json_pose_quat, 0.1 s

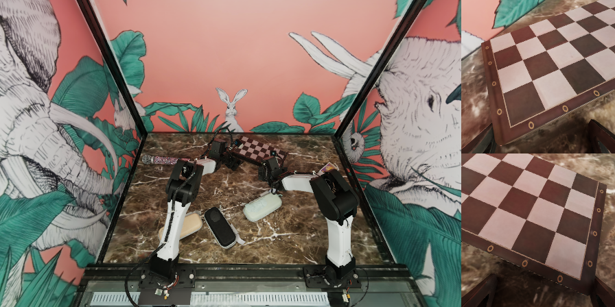R 468 -142 20, 72 -17 -68, -10 -99 13, 93. L 564 42 18, 58 -59 -56, -76 -64 -12, 92. Camera -129 87 894, 63 -2 -78, 0 -100 2
{"right": {"position": [0.468, -0.142, 0.020], "rotation": [0.081, 0.916, -0.021, 0.393], "gripper": 0.093}, "left": {"position": [0.564, 0.042, 0.018], "rotation": [0.149, 0.790, -0.396, 0.444], "gripper": 0.092}}

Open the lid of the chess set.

{"right": {"position": [0.469, -0.115, 0.033], "rotation": [0.045, 0.917, 0.009, 0.396], "gripper": 0.092}, "left": {"position": [0.543, 0.019, 0.022], "rotation": [0.171, 0.783, -0.421, 0.424], "gripper": 0.093}}
